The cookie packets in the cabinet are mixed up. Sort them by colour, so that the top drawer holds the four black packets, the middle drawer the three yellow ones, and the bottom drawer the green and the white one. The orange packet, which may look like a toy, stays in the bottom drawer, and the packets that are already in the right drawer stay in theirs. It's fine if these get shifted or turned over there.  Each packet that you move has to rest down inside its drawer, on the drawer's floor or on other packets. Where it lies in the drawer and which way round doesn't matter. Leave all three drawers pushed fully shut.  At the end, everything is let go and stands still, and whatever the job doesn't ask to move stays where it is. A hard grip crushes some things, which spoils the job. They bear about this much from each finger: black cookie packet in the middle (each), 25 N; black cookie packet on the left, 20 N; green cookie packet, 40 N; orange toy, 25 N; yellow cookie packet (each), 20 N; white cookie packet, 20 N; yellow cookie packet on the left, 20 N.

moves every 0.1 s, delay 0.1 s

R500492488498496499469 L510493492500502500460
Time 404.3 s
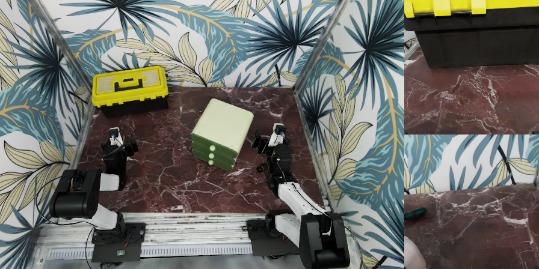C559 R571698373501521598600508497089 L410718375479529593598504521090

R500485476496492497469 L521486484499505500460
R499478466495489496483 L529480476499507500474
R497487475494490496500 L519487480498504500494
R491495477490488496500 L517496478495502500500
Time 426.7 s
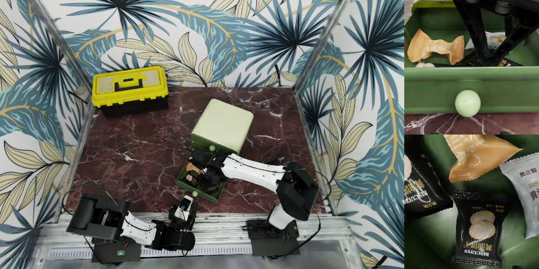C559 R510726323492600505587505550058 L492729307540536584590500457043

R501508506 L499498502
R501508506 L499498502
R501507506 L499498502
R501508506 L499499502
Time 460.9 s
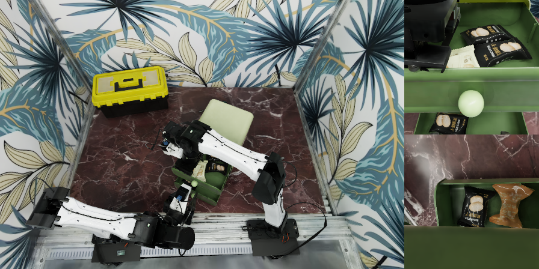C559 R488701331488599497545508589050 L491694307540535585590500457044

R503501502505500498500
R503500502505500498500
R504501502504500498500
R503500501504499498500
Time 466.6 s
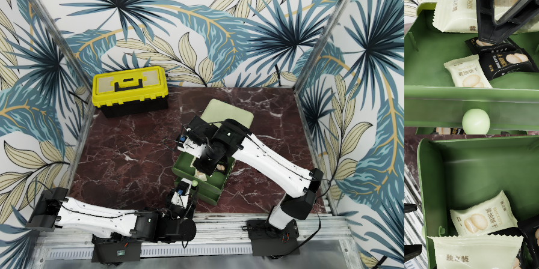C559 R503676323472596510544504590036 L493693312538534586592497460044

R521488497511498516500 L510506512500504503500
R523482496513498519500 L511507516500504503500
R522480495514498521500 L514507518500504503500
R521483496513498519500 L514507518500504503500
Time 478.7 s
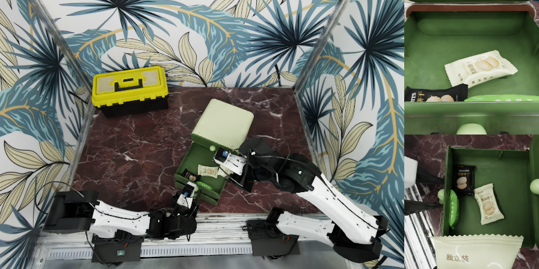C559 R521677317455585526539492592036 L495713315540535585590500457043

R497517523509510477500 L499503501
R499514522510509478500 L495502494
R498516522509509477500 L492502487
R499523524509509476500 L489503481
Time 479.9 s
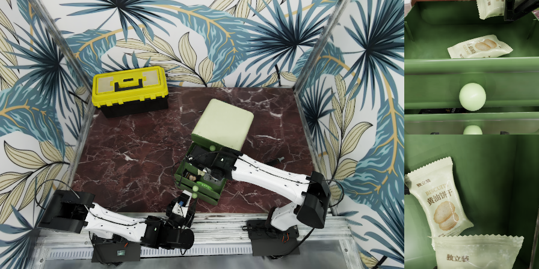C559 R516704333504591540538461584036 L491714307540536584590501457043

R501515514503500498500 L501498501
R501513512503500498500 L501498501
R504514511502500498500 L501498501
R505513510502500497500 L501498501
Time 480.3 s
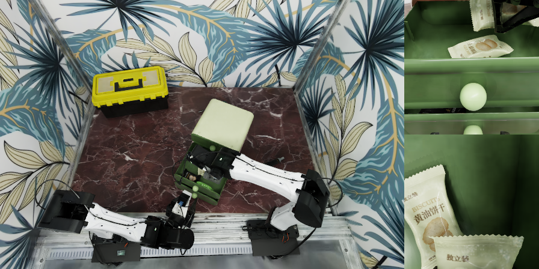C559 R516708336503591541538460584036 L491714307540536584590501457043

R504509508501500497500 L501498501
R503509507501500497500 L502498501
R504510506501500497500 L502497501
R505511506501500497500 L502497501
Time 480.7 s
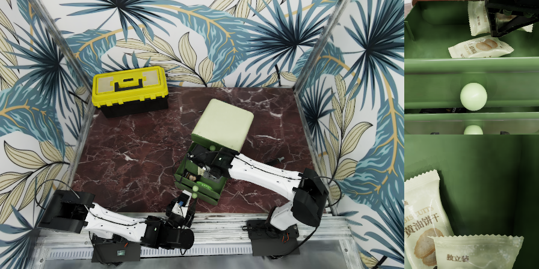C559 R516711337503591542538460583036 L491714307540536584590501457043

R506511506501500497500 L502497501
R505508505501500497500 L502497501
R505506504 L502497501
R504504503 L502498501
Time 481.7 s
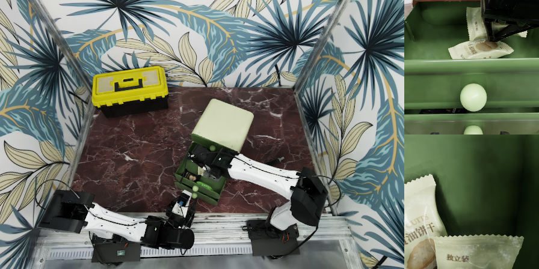C559 R516713339503590543538460583036 L491714307540536584590501457043

R506503501500501497500 L502498500
R506503501500501497500 L502498501
R505503501500500497500 L502498501
R505503501500500497500 L502498501
R506503501500500497500 L502498500
R506503501500500497500 L502498500
R506503501500501497500 L502499500
R505503501500501497500
R506503501500501497500
R506503501500500497500
R506503501500500497500
R505503501500500497500
R506503501500501497500
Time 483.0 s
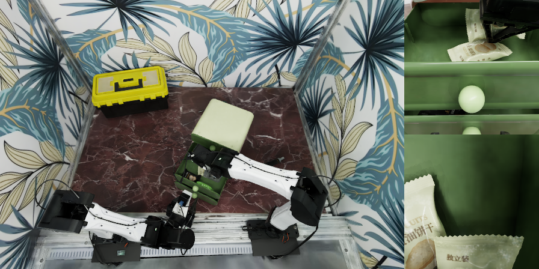C559 R516713339503590543538460583036 L492713307540536584590500457043

R506503501500501497500
R505503501500500497500
R505503501500500497500
R506503501500500497515
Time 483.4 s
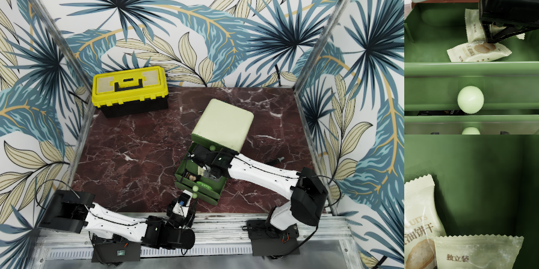C559 R516713339503590543538460583036 L492713307540536584590500457043

R506503501500501497515
R506503501500501497509
R506503501500501497500
R506503501500500497500
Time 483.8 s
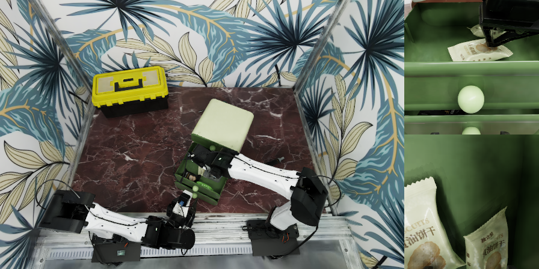C559 R516713339503590543538460583050 L492714307540536584590500457043

R506503501500500497500
R505494496500500497500
R504484491500500497500
R503476486497500498500
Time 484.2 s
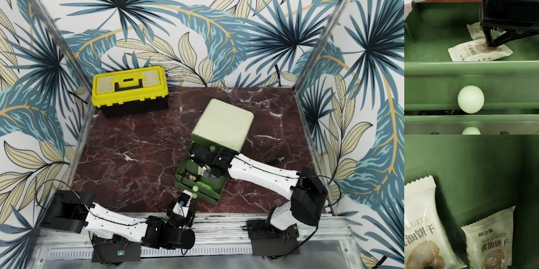C559 R516712338504591542537460584050 L492714307540536584590500457043

R501468482495501501500
R501472480489502505500
R502480476482502507500
R504488475478501508500
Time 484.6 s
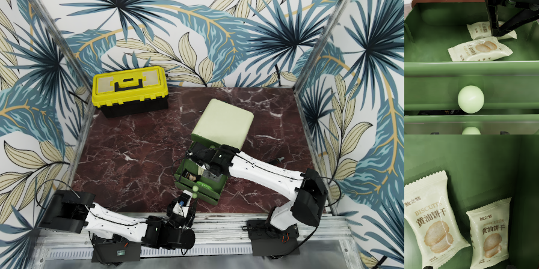C559 R514705334501594535538467587050 L492714307540536584590500457043

R503492476476501509500
R502495477475500510500
R500496476475499511500
R498497476475498511500
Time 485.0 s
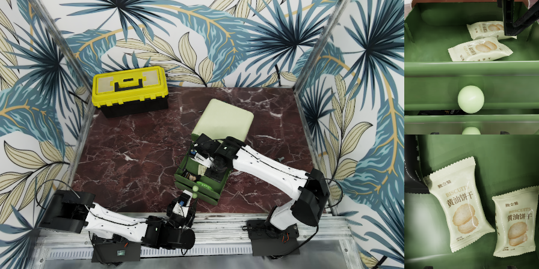C559 R516705330493599513543491590050 L492714307540536584590500457043

R497498476474498511500
R495498476477497510500
R494499477480497508500
R494499478483497507500
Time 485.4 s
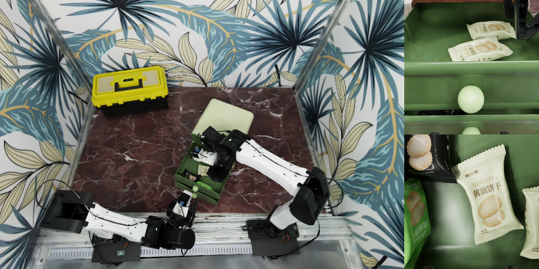C559 R515705325484599493543513589050 L492714307540536584590500457043

R496498482487498505500
R497499484491498503500
R498500485493498501500
R498502485495499500500
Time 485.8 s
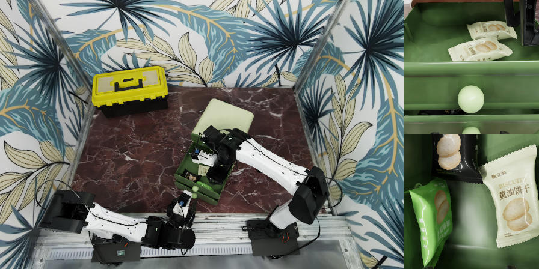C559 R514705322480597486541522588050 L492714307540536584590500457043

R499503485495499499500
R500502486495499499500
R500501490496500500500
R501500491497500500500
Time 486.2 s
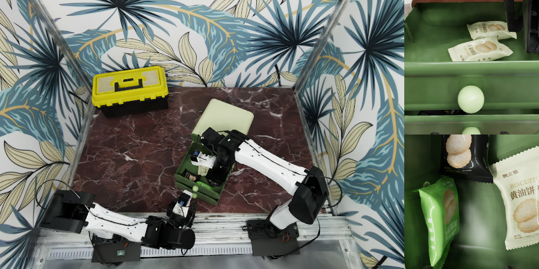C559 R513706321481597484540523589050 L492714307540536584590500457043

R501500492497500500500
R501500492497500500500
R500499492497500500500
R500499492
R500499493
R500499493
R500499493
R500499493
R500499493
R501499493
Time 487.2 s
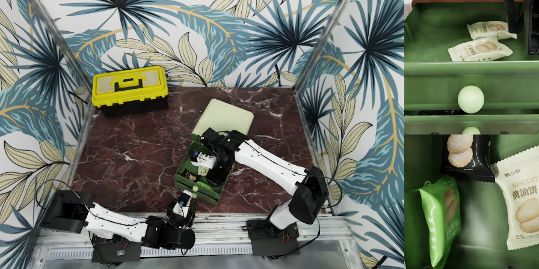C559 R513706320480597483540524588050 L492714307540536584590500457043

R501500494
R502500495
R503500496
R503500497
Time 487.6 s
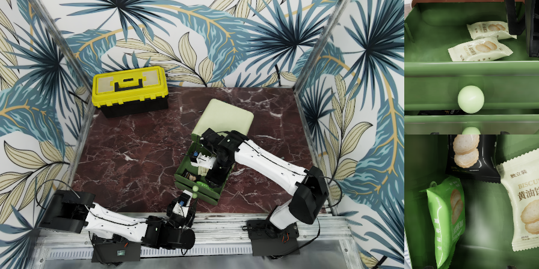C559 R513706319480596482540525588050 L492714307540536584590500457043

R503500497
R503500497
R503500497
R503500497
R503500497
R502500498
R501500499
hold
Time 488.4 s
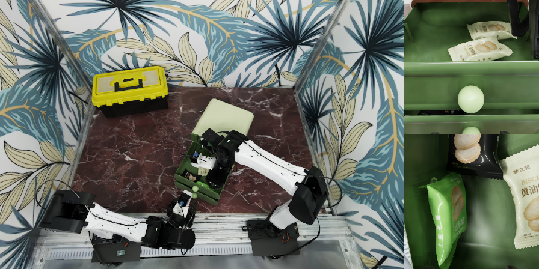C559 R514706319481596481540525588050 L492714307540536584590500457043

hold
R499500497500500500482
R498500494500500500482
R497501492500500500491
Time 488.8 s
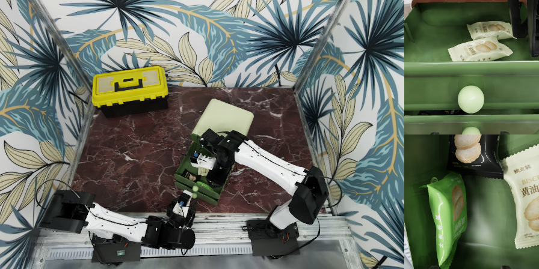C559 R513706318481596481540525588033 L492714307540536584590500457043

R496501493
R496500494
R495499495
R494498495502501502500
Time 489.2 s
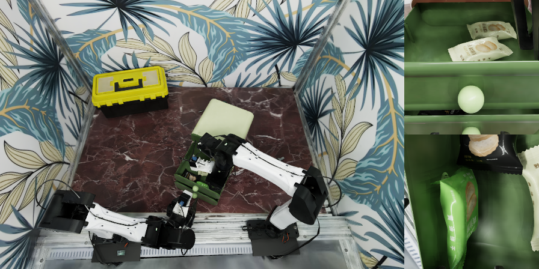C559 R513707315483596479540526588033 L492714307540536584590500457043

R493497496503501503500
R494498497503501503500
R494499498503501503500
R495501500502501502500
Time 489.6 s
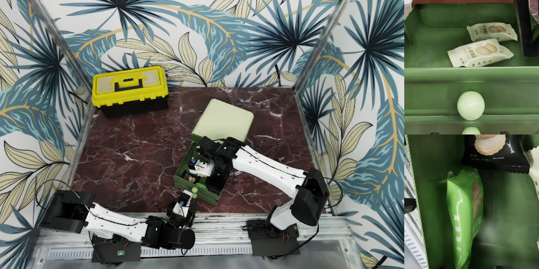C559 R512707313483596480541526588033 L492714307540536584590500457043

R495502500
R496504500
R496506500
R496507501
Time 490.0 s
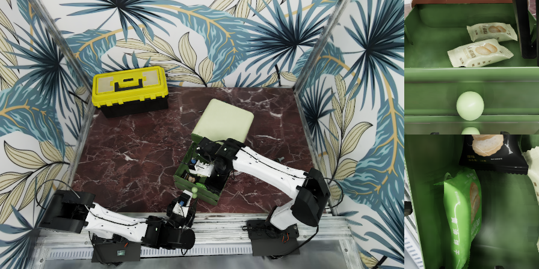C559 R512709313483597481542525587033 L492714307540536584590500457043

R496507501
R496506501
R496506502
R496507502
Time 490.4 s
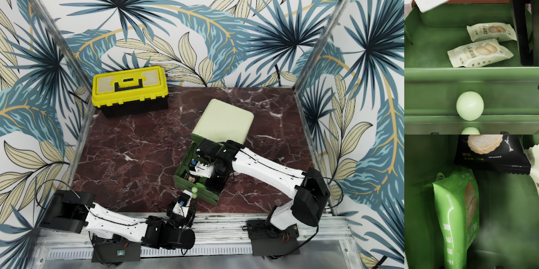C559 R512711313483597481542525587033 L492714307540536584590500457043

R496505502
R496505505503500502500
R497505507505500502500
R497504507505500501500
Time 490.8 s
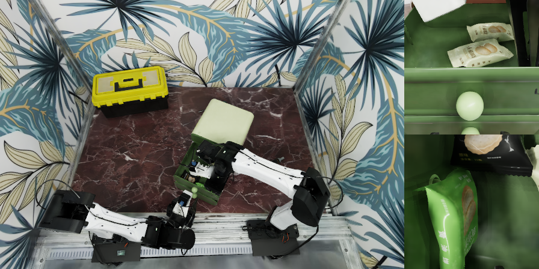C559 R512713313483597481542525588033 L492714307540536584590500457043

R496503510507499501500
R496502513510499501500
R496502512510499501500
R496502513511498501500
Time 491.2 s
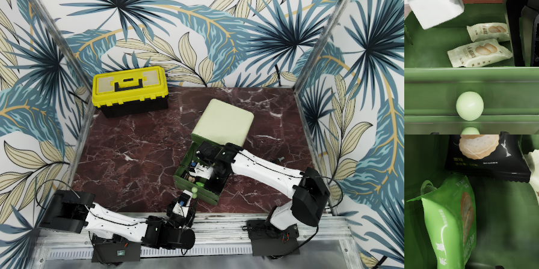C559 R512715314483597484541521589033 L492714307540536584590500457043

R494501515513497501500
R494500514512497502500
R494500515513497502500
R494500516514496502500
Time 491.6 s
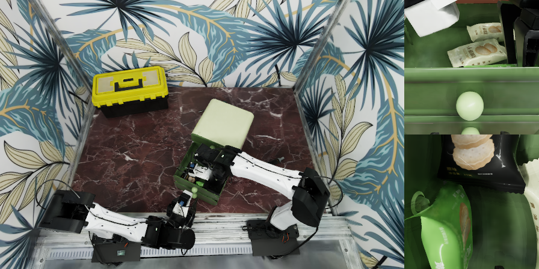C559 R511716315484598491539515591033 L492714307540536584590500457043

R494499515513496502500
R495498513511497502500
R496497511508498502500
R497496510507498502500
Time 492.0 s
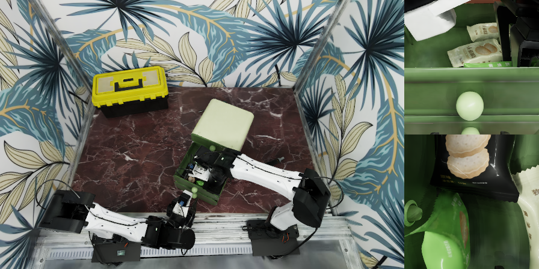C559 R511717317484599496537510592033 L492714307540536584590500457043

R497496509506498502500
R497496508506498502500
R497496508505499502500
R498496507505499502500
R498496507505499502500
R498496507505499502500
R497496507505499502500
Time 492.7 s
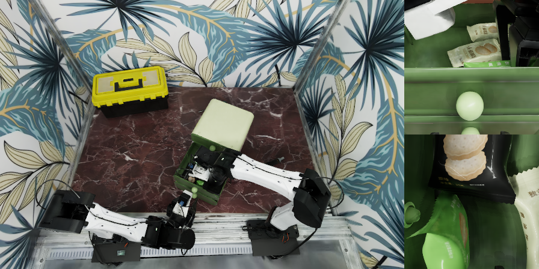C559 R510717317483599496537509592033 L492714307540536584590500457043

R497496508505499501500
R498497507504499501500
R498497506504498501500
R498497505504498501500
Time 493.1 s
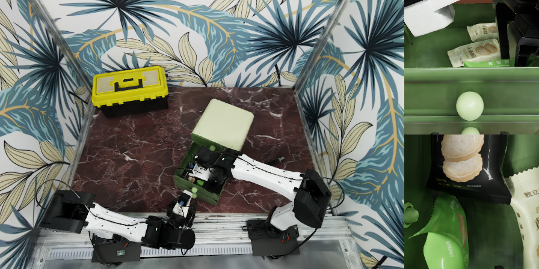C559 R510716317483599498537508593033 L492714307540536584590500457043

R498497505504499501500
R497497505503499501500
R497497505503499501500
R497497505503499501500
R497497505503499501500
R497497505503499501500
R497497505503499501500
R497497505503499501500
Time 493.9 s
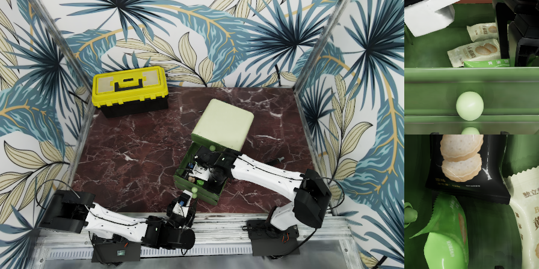C559 R511716318484599499537507593033 L492714307540536584590500457043

R497497504502499502500
R497498503
R498498502
R498498502501500501495
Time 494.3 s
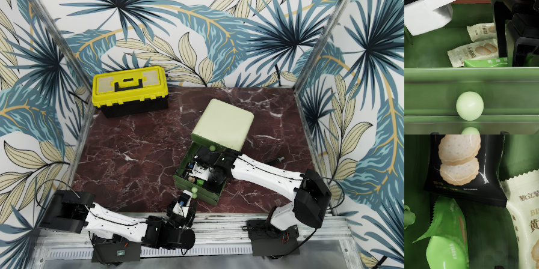C559 R510716318483599500536507593033 L492713307540536584590500457043

R499498502501500501495
R499498502501500501494
R499498501501500501494
R499498501501500501494
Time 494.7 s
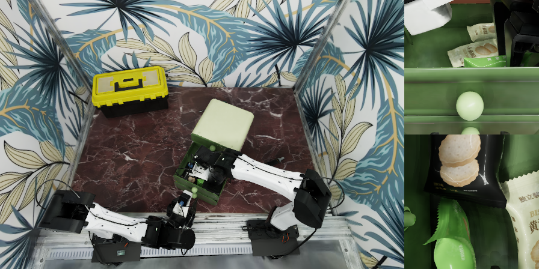C559 R510716318483599500536506593025 L492713307540536584590500457043

R499498501501500501494
R499498501501500501494
R499498501501500501494
R499498501501500501494
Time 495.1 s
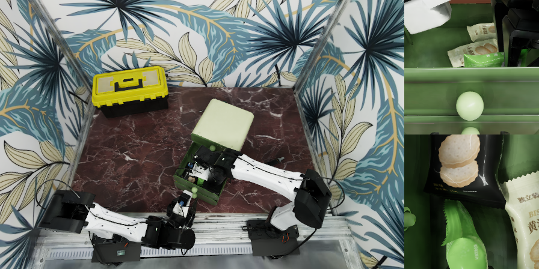C559 R510716319482598500536506593017 L492713307540536584590500457043

R499499501500500500494
R500500500500500500495
R500500500500500500495
hold
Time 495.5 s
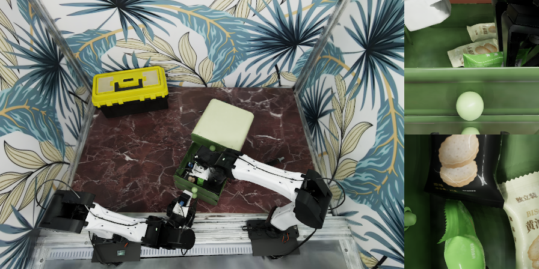C559 R510716319482598501536506593011 L492713307540536584590500457043

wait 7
R503488499
R506475497
R508461496500500501500
R510453495501500502500
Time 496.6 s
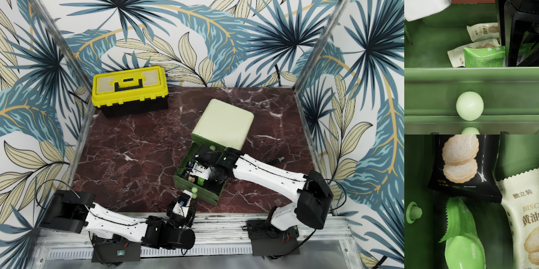C559 R510710319480598502536505593010 L492713307540536584590500457043

R511466494
R514469492500501501500 L502500505
R516468491501502503500 L505499510
R515460491503502506500 L507499514
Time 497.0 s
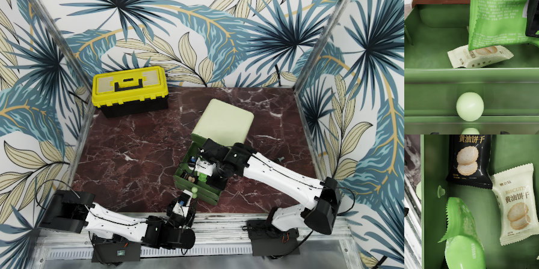C559 R513699317476597504535505593010 L492713309539535585591500458043

R511465494503502506500 L507501510
R513466496504503508500 L510502510
R515468497505504510500 L512503513499503500500
R515471498505504510500 L511503513499503500500
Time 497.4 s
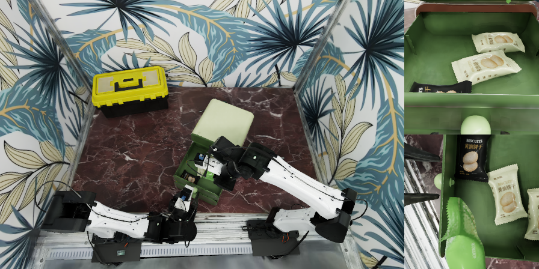C559 R516687315466594511535502594009 L493712314537534586592501460043

R516465500507504515500 L515502519499504500500
R516464501508504518500 L519501525499504500500
R511473501505503514500 L517501520499504499500
R509472500506502515500 L522498522499505498500
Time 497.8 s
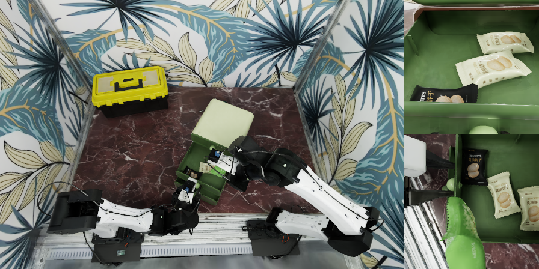C559 R523675315452585522540499592009 L496714321535535587592502462044

R507471502507501516500 L525496527499506498500
R504476503506501514500 L523495523499505497500
R500483502504500510500 L525494526500505497500
R494493502501498505500 L525494528500506497500
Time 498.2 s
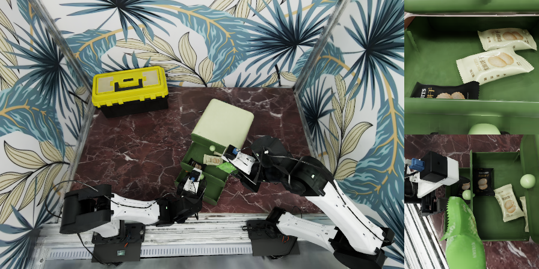C559 R527668315441576529543498590009 L499715329535536586592503461044

R492498504499499503500 L523493524500505497500
R492500505 L523492524500505496500
R493499505 L522493522500505497500
R493499505 L523493524500505496500
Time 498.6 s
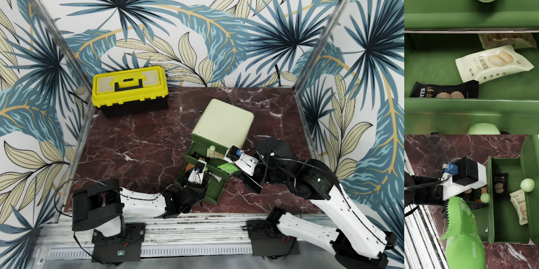C559 R527667314440575528542499591009 L504715338535537586592503462044

R493499505 L519493517501505496500
R493499505 L517493513501505496500
R493499505 L516493511501505496500
R493499505 L516493512501505496500
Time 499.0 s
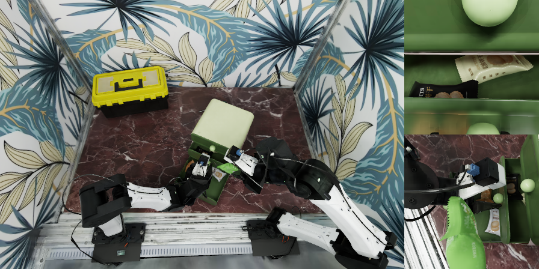C559 R527667314440575528542499591009 L506715344535537586592503461044

R494500505 L515493511501504496500
R496500504 L515493510500504496500
R498500502 L513493507500504496500
R500500500 L512494507500504497500
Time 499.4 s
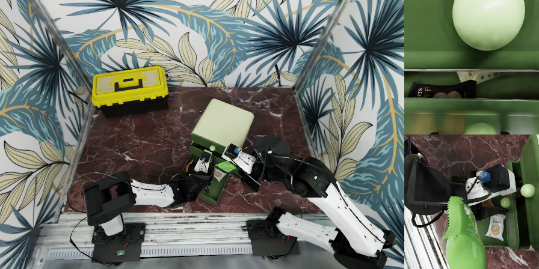C559 R525667315439574528541500591009 L509714347536537586592502461044

L511495507501504497500
L512496509501504497500
L511496506501504497500
L509495504501504497500
